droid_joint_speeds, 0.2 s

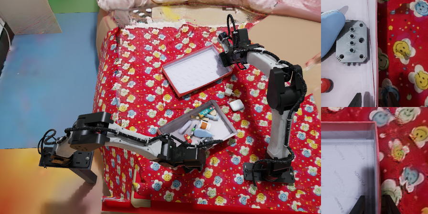R joints 16 126 96 -27 -7 -12, 518 -235 42, 47 27 -84, 51 -86 1, 25. L joints -93 124 88 -24 -19 -30, 34 -111 40, 31 -49 -81, -84 -54 1, 32. Camera -249 13 1023, 45 3 -89, 7 -100 1

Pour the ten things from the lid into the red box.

[0.00, -0.01, 0.01, -0.02, 0.00, 0.00, 0.72, 0.00, -0.01, 0.02, -0.03, 0.00, 0.00, 0.65]
